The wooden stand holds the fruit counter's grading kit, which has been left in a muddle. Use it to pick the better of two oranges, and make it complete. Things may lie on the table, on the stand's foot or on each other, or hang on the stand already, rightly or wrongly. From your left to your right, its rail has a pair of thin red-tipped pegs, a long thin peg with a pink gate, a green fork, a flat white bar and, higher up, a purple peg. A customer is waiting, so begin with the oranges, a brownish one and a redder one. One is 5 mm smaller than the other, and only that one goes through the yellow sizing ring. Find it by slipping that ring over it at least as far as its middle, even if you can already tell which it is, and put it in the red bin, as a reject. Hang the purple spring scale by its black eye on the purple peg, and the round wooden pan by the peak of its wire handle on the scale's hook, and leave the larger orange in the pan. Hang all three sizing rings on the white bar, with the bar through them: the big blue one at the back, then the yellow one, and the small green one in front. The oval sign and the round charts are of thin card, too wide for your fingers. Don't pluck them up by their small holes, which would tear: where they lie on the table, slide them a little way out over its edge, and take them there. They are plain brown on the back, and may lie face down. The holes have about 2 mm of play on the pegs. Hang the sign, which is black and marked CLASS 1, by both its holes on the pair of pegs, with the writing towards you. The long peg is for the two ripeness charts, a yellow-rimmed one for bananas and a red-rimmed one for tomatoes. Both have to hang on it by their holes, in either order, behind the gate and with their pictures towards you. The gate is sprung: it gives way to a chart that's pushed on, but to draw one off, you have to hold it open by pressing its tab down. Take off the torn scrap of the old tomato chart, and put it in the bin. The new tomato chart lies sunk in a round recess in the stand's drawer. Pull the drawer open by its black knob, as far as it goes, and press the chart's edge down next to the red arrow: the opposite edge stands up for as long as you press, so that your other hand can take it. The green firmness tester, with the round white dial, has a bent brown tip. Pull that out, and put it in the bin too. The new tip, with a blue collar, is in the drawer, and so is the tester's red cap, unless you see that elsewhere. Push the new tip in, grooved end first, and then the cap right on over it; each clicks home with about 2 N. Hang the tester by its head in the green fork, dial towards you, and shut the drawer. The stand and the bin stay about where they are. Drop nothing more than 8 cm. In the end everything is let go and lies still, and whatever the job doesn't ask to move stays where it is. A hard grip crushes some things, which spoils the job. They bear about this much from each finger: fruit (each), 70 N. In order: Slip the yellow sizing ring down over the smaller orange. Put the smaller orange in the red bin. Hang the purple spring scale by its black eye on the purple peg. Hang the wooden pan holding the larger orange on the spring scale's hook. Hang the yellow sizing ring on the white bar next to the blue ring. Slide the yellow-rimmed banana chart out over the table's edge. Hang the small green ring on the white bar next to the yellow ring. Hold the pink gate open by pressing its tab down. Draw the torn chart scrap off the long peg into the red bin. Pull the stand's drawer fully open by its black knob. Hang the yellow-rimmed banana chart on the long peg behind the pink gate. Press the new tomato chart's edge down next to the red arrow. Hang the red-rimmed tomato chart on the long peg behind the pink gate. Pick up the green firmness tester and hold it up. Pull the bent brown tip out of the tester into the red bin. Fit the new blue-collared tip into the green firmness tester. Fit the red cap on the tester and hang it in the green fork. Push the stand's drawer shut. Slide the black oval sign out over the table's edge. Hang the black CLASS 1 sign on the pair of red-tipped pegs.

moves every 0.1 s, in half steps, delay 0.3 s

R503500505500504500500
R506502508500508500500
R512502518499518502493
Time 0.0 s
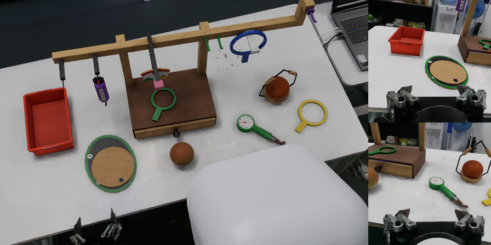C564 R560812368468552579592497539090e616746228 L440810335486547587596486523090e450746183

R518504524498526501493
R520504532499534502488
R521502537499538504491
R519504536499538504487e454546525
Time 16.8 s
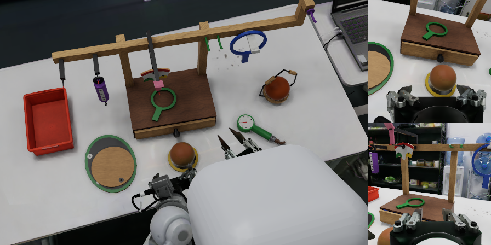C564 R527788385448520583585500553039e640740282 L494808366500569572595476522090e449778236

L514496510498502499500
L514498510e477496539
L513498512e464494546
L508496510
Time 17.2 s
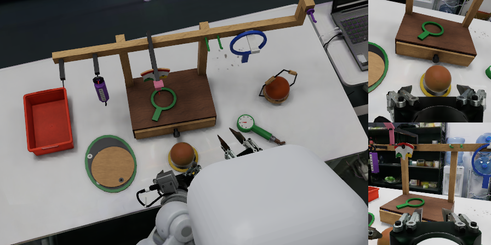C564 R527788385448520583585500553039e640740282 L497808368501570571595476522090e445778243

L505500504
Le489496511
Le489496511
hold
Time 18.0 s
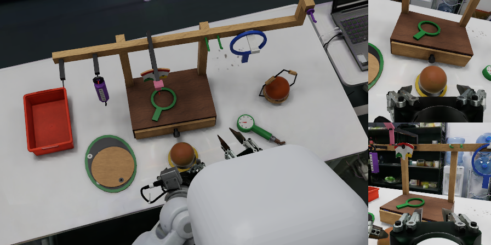C564 R527788385448520583585500553039e640740282 L499808369502571571595476522090e441777250

L503526528e477492537
L501534535e474490549
L495524528
L498522522
L502522523
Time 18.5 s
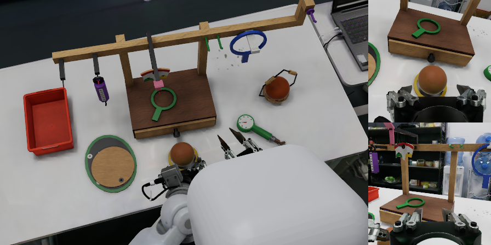C564 R527788385448520583585500553039e640740282 L500811373502571571594475522090e440777253

L500522523e488492530
L500514515e482492526
L496510514
L499510512
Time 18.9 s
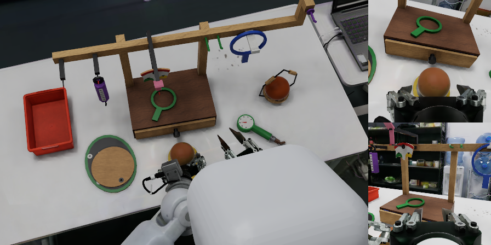C564 R527788385448520583585500553039e640740282 L500816378502571571594476522090e438776258

L499512512
L501510513
L503510513
L501508513e493494519
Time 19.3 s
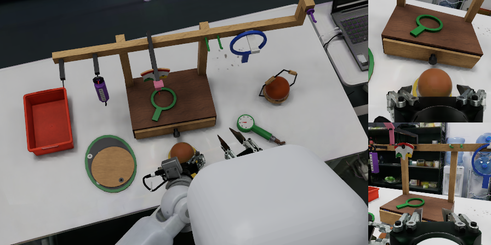C564 R527788385448520583585500553039e640740282 L499819380501571571595476522090e436775261

L502506509e489492518
L498502506500500500460
L499500502500500500460
L498498501500500500460
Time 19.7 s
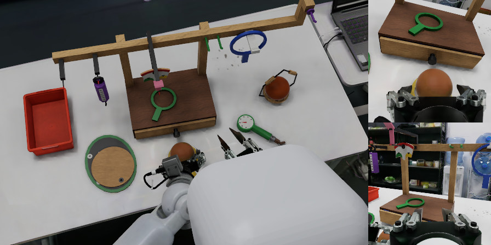C564 R527788385448520583585500553039e640740282 L500821382502571571594476522090e437775263

L498498501500500500460
L498498501500500500460
L498500501500500500460
L498500499
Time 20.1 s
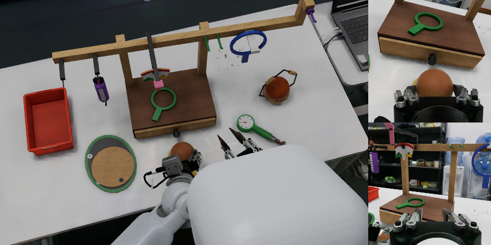C564 R527788385448520583585500553039e640740282 L500821382502571571594476522072e436774264

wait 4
L502492501
L500484500
L499464502
L499448504
L490444508
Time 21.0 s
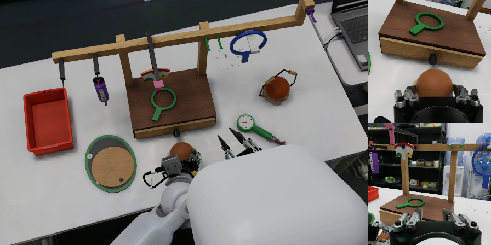C564 R527788385448520583585500553039e640740282 L499821382502571570594476522072e435774265

L481450509504498501490
L458464511505494504490
L449474511505494504490e466486503
L437482512505494505490e461482500
